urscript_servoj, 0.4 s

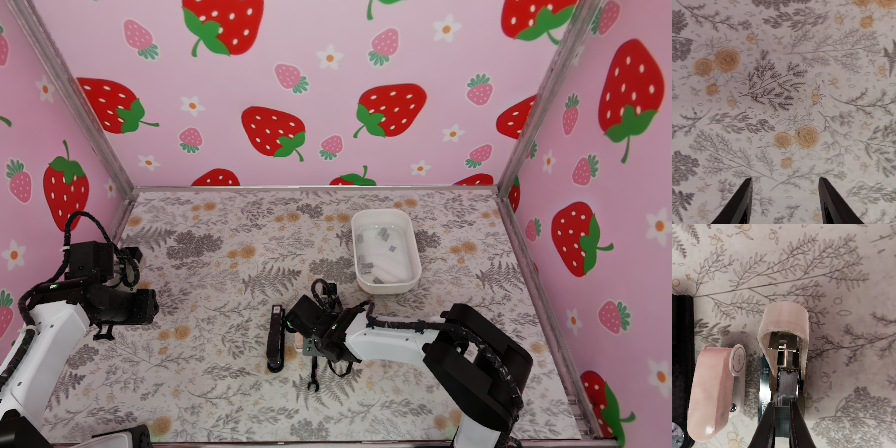R joints 55 99 55 -23 16 52, 248 -32 40, 43 14 -89, 2 -99 -14, 12. L joints 10 70 53 -50 4 9, 272 344 141, 41 0 -91, 0 -100 0, 49. Camera -121 -59 885, 64 0 -77, -1 -100 0
servoj([0.9640, 1.7303, 0.9521, -0.4057, 0.2830, 0.9120]) # right
rq_move(224) # right
servoj([0.1732, 1.2185, 0.9289, -0.8696, 0.0623, 0.1607]) # left
rq_move(124) # left

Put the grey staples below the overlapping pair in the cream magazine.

servoj([0.9601, 1.7248, 0.9361, -0.3971, 0.2842, 0.9104]) # right
rq_move(232) # right
rq_move(121) # left
